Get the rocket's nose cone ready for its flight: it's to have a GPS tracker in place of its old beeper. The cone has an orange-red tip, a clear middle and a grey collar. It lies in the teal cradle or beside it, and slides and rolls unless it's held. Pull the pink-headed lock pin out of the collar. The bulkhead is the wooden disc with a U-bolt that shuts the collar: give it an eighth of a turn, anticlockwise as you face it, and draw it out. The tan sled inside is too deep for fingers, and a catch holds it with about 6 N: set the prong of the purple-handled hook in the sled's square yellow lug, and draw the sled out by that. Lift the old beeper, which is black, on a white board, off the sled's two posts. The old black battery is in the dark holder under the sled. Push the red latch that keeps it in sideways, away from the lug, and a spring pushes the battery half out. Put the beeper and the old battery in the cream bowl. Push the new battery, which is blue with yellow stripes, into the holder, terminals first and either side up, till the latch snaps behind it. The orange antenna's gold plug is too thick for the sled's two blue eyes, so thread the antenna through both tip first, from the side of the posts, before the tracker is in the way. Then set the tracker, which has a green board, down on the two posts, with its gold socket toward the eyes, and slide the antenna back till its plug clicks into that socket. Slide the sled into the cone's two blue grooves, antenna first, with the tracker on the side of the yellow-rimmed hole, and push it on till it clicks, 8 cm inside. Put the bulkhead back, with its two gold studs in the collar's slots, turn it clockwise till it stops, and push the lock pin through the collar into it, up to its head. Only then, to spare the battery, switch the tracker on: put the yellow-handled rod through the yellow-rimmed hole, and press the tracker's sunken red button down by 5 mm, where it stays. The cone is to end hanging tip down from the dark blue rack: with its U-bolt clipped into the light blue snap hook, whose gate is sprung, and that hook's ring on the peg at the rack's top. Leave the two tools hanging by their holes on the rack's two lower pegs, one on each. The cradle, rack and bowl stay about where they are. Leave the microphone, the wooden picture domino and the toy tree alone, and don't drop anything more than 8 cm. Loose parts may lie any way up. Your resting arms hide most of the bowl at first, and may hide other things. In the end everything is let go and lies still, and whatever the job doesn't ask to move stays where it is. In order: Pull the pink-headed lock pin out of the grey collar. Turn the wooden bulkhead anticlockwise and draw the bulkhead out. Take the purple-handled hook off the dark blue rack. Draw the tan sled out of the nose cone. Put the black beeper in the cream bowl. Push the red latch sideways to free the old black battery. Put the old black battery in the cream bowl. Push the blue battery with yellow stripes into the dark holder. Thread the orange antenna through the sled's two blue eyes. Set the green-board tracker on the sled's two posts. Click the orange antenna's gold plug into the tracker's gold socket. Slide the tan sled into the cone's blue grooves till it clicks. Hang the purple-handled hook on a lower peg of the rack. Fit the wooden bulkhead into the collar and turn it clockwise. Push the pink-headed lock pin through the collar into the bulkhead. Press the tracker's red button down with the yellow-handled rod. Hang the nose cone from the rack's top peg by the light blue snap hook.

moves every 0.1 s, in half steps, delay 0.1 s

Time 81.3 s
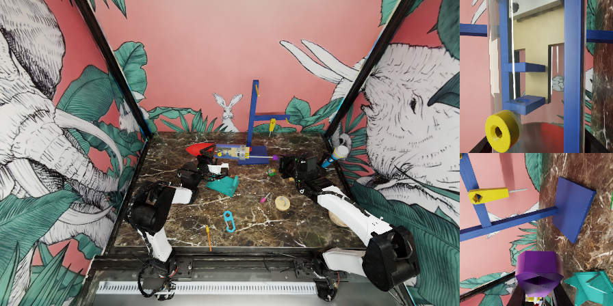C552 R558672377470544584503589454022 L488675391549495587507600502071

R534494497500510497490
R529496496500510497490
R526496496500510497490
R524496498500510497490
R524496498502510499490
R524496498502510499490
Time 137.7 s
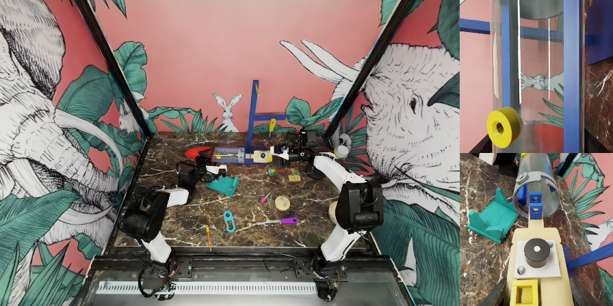C552 R547677382416546528509461592056 L486680389551510586506599486071

hold
hold
R528496499 L503498500498502501490
R559490494502500499490 L504496499497504503490
R572488491 L507494499497504503490
R553490491 L508498493485508507490
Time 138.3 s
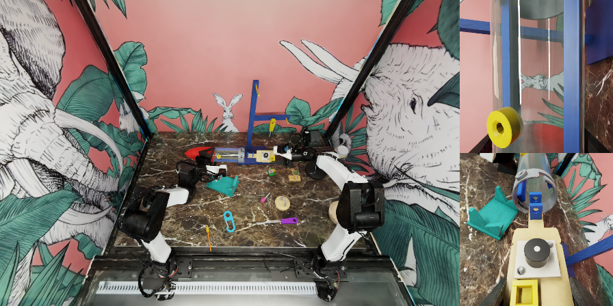C552 R553676382416546529510460591056 L486680389551511586505599485071

R524496488 L508506488472510511490
R503504485497494500490 L511516482459514514490
R497504487 L512528477451516516490
R495504491 L513546473442518518490
R496504493 L514564467436518521490
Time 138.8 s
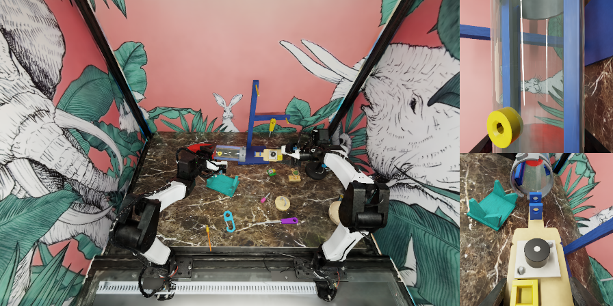C552 R559675382416546530510458590056 L488676389553524581498596472071

R496504493 L514572461433518521490
R496504493 L515574456432518519490
R496504495 L515574453432518519490
R497502497 L519580452429520519490
L519586449426520519490
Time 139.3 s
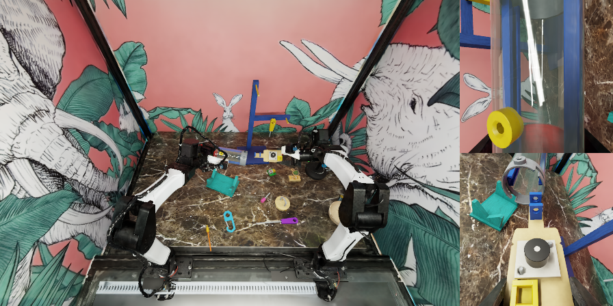C552 R559675381416546529509459591056 L489678387554552567486583446071

L517588443425520520490
L515584437423520518490
L515576434425520517490
L514572430424520516490
L513570426422520517490
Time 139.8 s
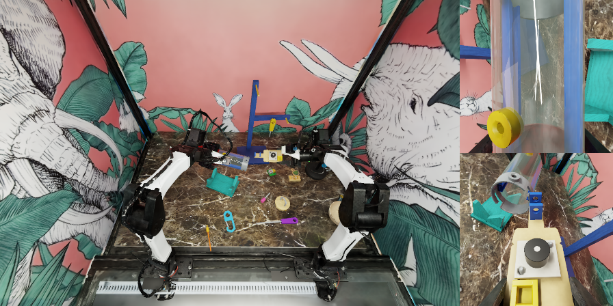C552 R559675381416546529509460591056 L492683385550575543473561425071

L511568421421520515490
L509566418419520517490
L508566414418518515490
L507562410418518515490
L505568411424516513490
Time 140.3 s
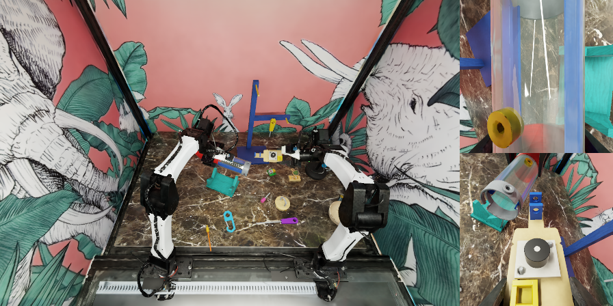C552 R559675381416546529509460591056 L494687384543589516463534414071

L504572412431514509490
L503580421446510505490
L504582431457506500490
L506568439465506496490
L507564447469504495490
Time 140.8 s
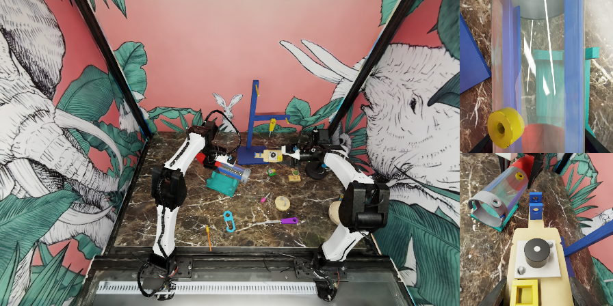C552 R559675381416546529509460591056 L494696379537593498458515411071

L509552455474504494490
L508554454474504494490
L508546451472504495490
L507544449472504495490
L507542449472504495490
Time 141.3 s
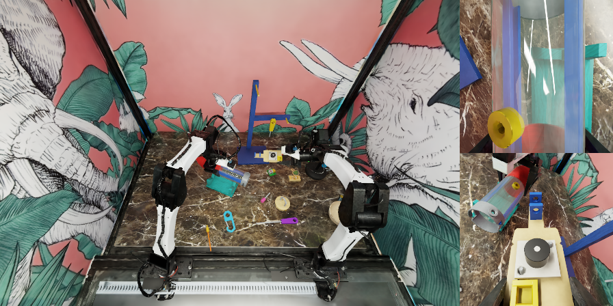C552 R559675381416546529509460591056 L494702380537593498458515411071

L507548447470504496490
L505546445469504495490
R500502500 L497544444467502499490
R498502501 L491544444467500502490
R498504501 L489544444469500503490
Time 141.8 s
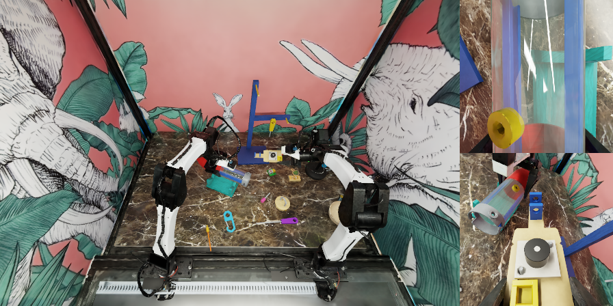C552 R559675381416546529509460591056 L495703380539592498458516411071

R500504500 L491544444469502503490
L490542445469502503490
L489542444467502505490
L490542445469502503490
L490542445469500503490
L491540450470500505490
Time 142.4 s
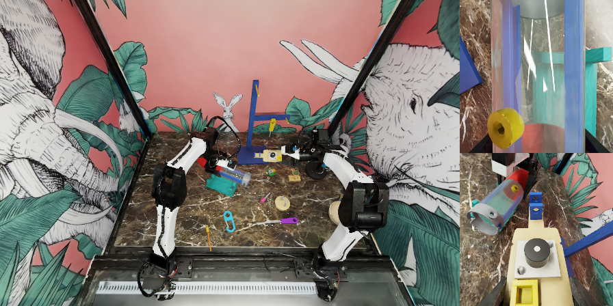C552 R558675381416546529509459591056 L495704379540592497458515411071

R502504499 L489534457476500505490
R502504499 L488528465478500505490
R502504499 L492520475485500505490
R502504499 L499504493
L501494502
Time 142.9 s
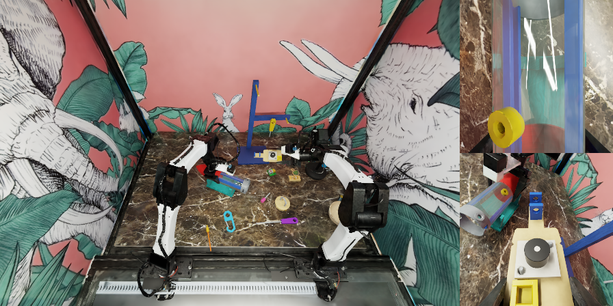C552 R558675381416546529509459591056 L494709373538591485457503410071

L501494502
L500494503
L501494502
L501494502
L501494502
L500494503
L501494502
L501494502
L501494502
L501494502
L501496502
L501496502
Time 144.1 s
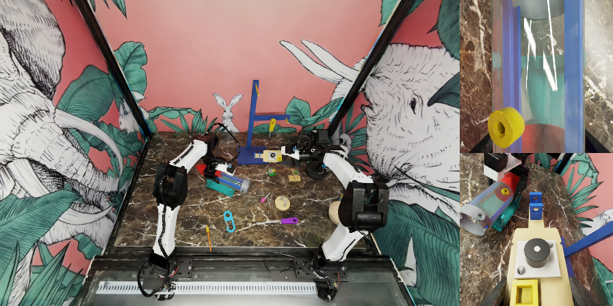C552 R558676381416546529509459591056 L494709373538592485457503410071

L501496502
L501496502
L501496502502500499523
L501498502499500498523
L501498502499500498520
hold
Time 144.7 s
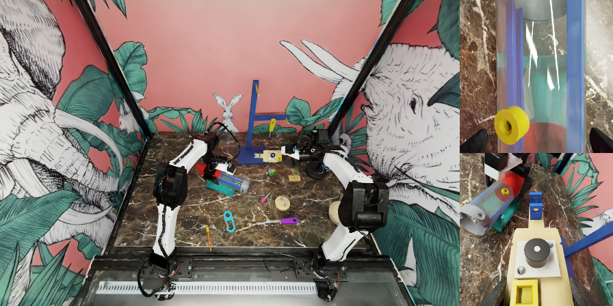C552 R558676381416546529509459591056 L494708374538591486457504410092

L498508494
L498510494
L498510494
L498510494
L498510494
L497508497
L499506498
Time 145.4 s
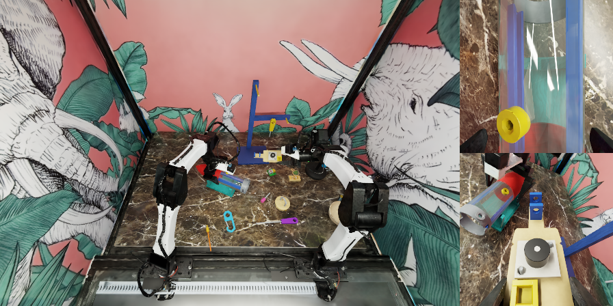C552 R558676381416546529509459591056 L494707373538591486457504410092

L500504500
L498504501
L500504500
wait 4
L480464504500500503500
L460430506498498504500
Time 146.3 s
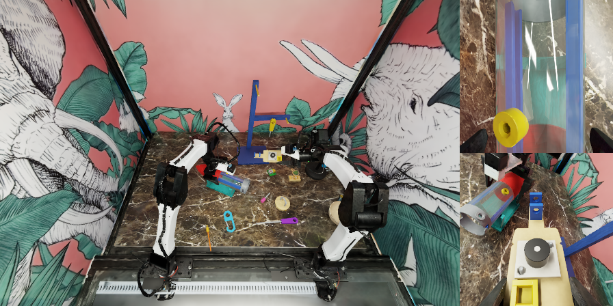C552 R558676381416546529509459591056 L494708373538591485457503410092

L459394501501492504500
L459378493501486504500
L471408472498472507500
L483428459502460509500
L485442449502450509500
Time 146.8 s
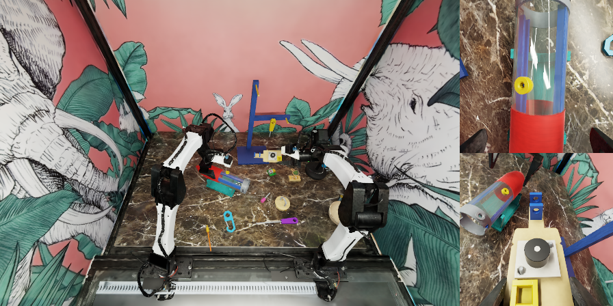C552 R558676381416546529509459591056 L490695373538591485465500406092

L488446458507444508500
L495452470511442506500
L496462474512440505500
L495472476512438505500
L492474478512438505500
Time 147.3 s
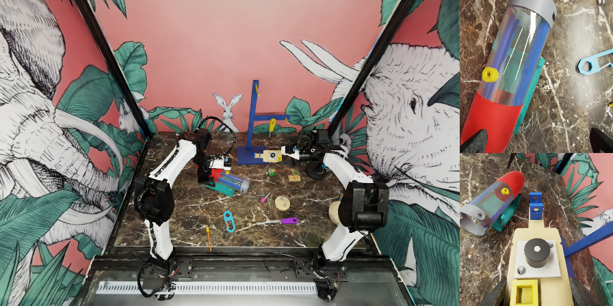C552 R558676381416546529509459591056 L487689360537593492496493400092

L494476481514438504500
L493478482514436504500
L494482481514436504500
L493484482514436504500
L493486482514436504460
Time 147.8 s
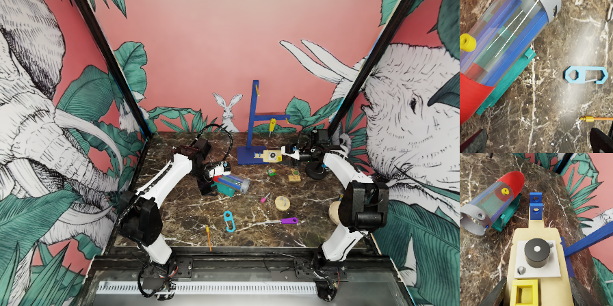C552 R558676381416546529509459591056 L486690349533594501530490405092

L491486484514434504460
L491488484514434504462
L491490484515434503483
L490492482515434503491
L486494481514434504500
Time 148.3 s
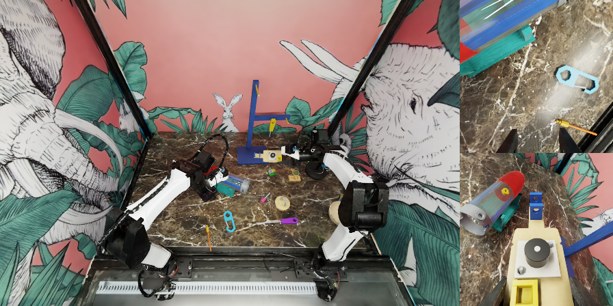C552 R558676381416546529509460591056 L484692339526596509561491421036

L486492481514432504500
L486494481514432504500
L481498474512432505500
L477502470511432506500
L475502468511432506500
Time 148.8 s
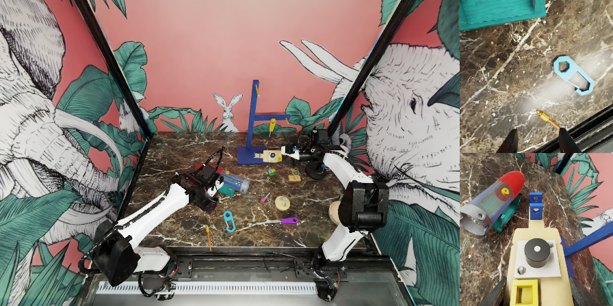C552 R558676381416546529509460591056 L483695329517598514584493447036

L475502468511432506500
L476502473512432508500
L476502473514430507500
L476504473514430507500
L475504471514430507500
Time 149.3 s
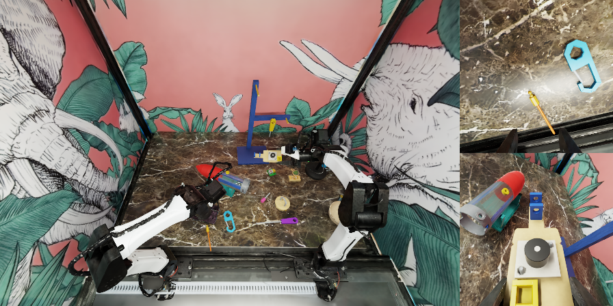C552 R558676381416546529509460591056 L481699319506599515598498479036

L478504474514432504500
L482506476515434503500
L489514491517444501500
L494518505517456498500
L499518517519466497500
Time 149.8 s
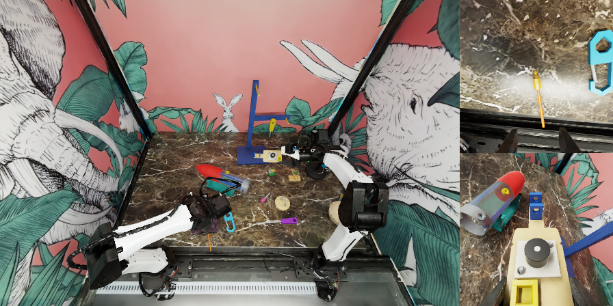C552 R558676381416546529509460591056 L479703310497599515599502512036

L501516523517480496500
L505512524516490497500
L504510526516494497500
L504510526514498498500
L502510524513498497500
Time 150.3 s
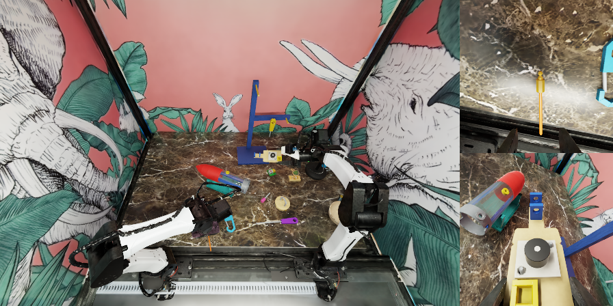C552 R558676381416546529509460591056 L478708309495599515598502521036

L504510523513500497500
L504506523513500497500
L504500523513500497500
L504496523511500498500
L503494521511500498500
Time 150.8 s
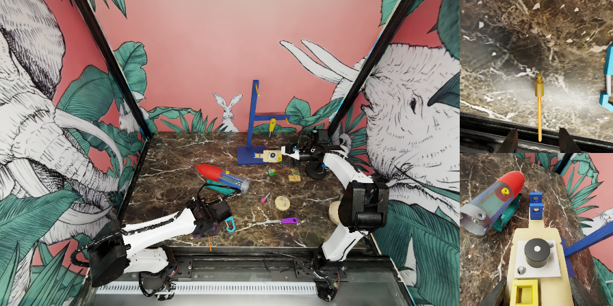C552 R558676381416546529509460591056 L479711309496599515598501521036

L500494521511500498500
L501492520511500498500
L500492518511500498500
L499492514510500499500
L496494511508498501500
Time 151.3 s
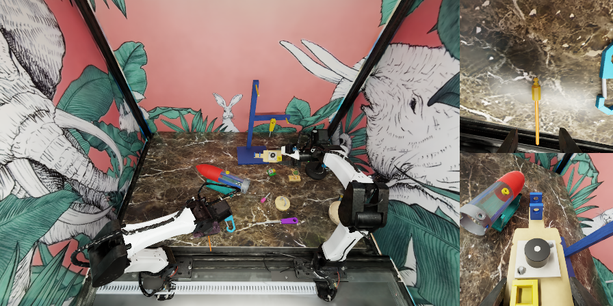C552 R558676381416546529509460591056 L479711311497598517598499521036

L497496505
L497498503
hold
hold
hold
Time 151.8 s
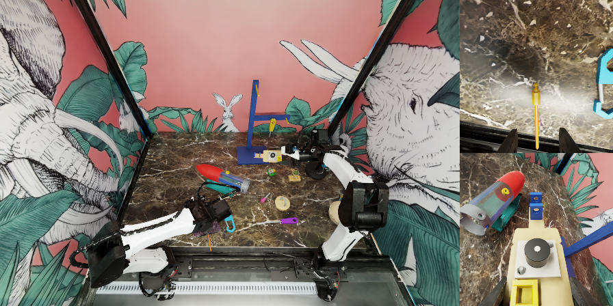C552 R558676381416546529509460591056 L479710312496598520598499521036

hold
L500524500496500498500
L501544502495500497500
L501542502495500497500
L508544503495502494500
L514540507496504493500
